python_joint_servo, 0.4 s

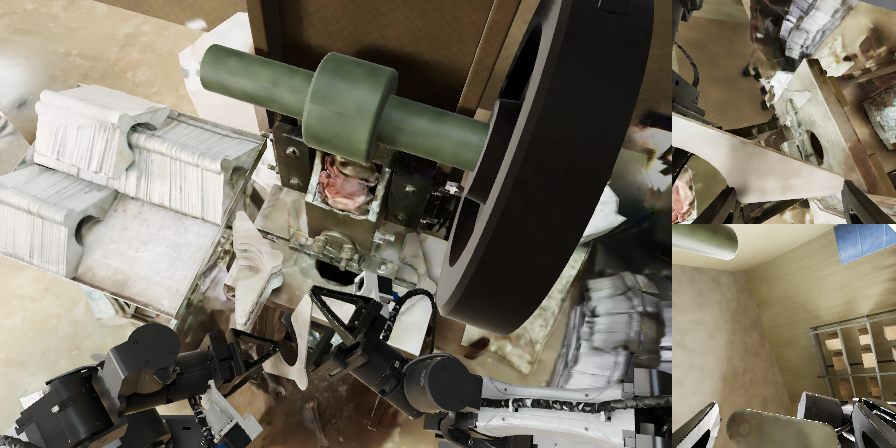R joints 77 74 27 67 19 102, 140 46 305, 52 79 31, -10 42 -90, 88. L joints -52 25 31 -37 15 95, 102 108 190, 30 -81 -50, -24 44 -87, 66. Camera -35 10 895, 45 -1 -90, 0 -100 1
right.servo_j([1.342, 1.294, 0.469, 1.163, 0.330, 1.783])
right.gripper.move(0.088)
left.servo_j([-0.901, 0.438, 0.545, -0.644, 0.266, 1.655])
left.gripper.move(0.066)

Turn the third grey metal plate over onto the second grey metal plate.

right.servo_j([1.349, 1.287, 0.468, 1.159, 0.342, 1.775])
left.gripper.move(0.055)
